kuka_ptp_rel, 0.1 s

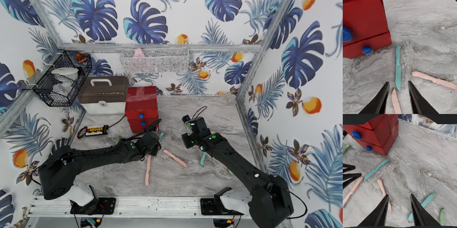R joints 28 70 51 -31 0 0, 298 -145 165, 57 30 -77, 47 -88 0, 45. L joints -51 91 52 -14 -20 -27, 288 35 95, 61 -22 -76, -31 -95 2, 41. Camera -120 -64 872, 63 0 -78, 0 -100 0

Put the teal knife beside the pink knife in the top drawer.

R: PTP_REL {A1 -0.02, A2 0.01, A3 0.02, A4 -0.01, A5 -0.06, A6 -0.04}
L: PTP_REL {A1 0.91, A2 1.90, A3 0.45, A4 1.83, A5 0.54, A6 0.82}
L: GRIP(40.3)
